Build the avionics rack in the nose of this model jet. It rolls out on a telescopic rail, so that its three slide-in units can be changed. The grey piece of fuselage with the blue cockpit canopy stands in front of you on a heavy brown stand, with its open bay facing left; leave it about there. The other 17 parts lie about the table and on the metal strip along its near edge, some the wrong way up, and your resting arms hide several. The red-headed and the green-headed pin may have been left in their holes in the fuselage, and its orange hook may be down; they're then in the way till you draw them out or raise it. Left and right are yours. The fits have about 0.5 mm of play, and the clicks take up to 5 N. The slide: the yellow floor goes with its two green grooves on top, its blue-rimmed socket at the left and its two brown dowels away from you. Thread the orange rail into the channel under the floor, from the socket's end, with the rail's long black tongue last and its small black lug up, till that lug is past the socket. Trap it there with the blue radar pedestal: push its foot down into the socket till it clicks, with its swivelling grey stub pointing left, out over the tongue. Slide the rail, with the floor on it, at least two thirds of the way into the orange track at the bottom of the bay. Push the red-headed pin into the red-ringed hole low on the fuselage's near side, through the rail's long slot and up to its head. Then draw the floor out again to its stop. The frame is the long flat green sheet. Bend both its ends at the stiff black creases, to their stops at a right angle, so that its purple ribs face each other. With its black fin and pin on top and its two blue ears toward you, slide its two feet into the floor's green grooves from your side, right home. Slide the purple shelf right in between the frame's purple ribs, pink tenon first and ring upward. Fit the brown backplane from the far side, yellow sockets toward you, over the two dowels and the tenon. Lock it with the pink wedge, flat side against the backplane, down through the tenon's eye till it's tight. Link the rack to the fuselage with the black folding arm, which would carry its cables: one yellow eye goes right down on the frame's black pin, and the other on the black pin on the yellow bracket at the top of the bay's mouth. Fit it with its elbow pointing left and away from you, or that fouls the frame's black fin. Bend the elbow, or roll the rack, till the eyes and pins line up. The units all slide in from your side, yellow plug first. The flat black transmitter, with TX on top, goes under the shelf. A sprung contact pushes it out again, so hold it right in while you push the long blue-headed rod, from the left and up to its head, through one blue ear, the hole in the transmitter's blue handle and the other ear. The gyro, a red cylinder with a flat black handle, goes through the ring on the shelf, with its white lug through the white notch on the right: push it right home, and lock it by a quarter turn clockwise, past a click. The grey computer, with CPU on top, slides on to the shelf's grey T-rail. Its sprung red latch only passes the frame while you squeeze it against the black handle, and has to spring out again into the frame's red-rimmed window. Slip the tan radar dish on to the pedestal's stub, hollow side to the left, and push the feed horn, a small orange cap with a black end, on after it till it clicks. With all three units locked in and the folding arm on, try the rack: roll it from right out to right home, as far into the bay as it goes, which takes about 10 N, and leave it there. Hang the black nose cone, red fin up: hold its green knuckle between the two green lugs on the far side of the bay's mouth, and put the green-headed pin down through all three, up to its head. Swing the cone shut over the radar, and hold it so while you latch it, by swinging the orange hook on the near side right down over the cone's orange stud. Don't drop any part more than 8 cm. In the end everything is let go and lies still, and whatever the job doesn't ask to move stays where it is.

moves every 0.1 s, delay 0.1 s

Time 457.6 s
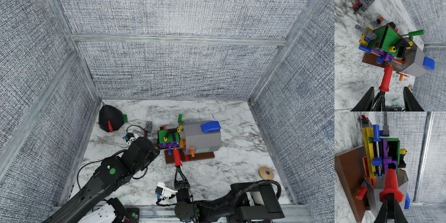C551 R520690317486504599502400504010 L492662326538566565561429537042

R498500509
R496502509
R496503509
R495504509501499498491
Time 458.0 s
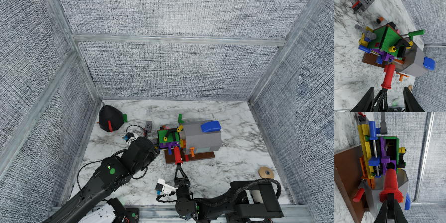C551 R520689319487504599503400504010 L492662326538566565561429537042

R495505509
R494506508501498497491
R494505509
R494504509
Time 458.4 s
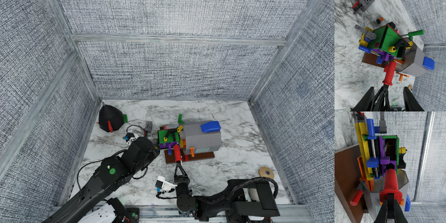C551 R520689322488503599503400504010 L492662326538566565561429536042

R494505509
R494505506
R494506503
R494506501
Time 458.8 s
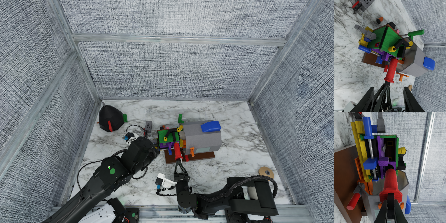C551 R520689325488503599503400503010 L492662326538566565561429536042

R494506500
R495506500
R495506500
R496505500
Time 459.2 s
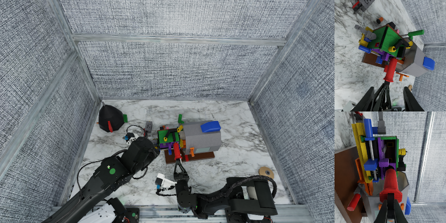C551 R519689325487503599502400503010 L492662326538566565561429536042

R497503500
hold
hold
hold
